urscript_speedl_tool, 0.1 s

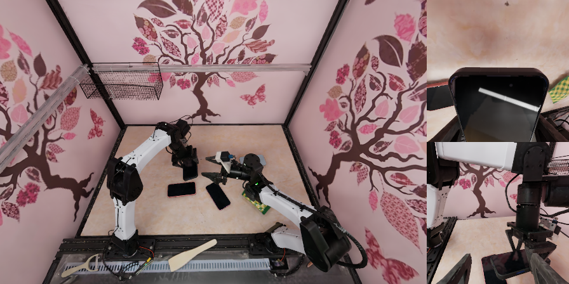R -26 611 374, -98 1 20, 20 -3 98, 65. L -118 734 467, 33 94 -8, 94 -31 14, 74. Camera 877, 0 77 64, 100 0 0

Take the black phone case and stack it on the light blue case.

speedl(in_tool([0.035, -0.115, -0.005, 0.18, 0.37, 0.14]), a=5) # right
rq_move(75) # right
speedl(in_tool([-0.083, 0.085, -0.086, -0.52, 0.08, 1.31]), a=5) # left
rq_move(162) # left
